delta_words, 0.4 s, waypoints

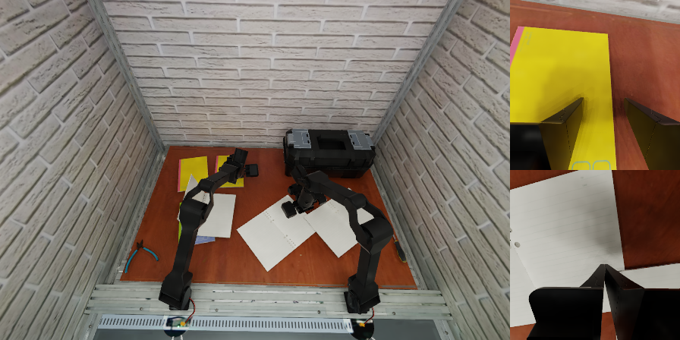R 208 850 458, -3 100 5, 92 0 40, 0. L -64 866 690, 7 76 65, 99 -12 3, 48. Camera 890, 1 78 63, 100 -1 0

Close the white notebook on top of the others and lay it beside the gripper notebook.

R right 0 tipaway 0 L right 1 up 7 tipaway 0 close 1
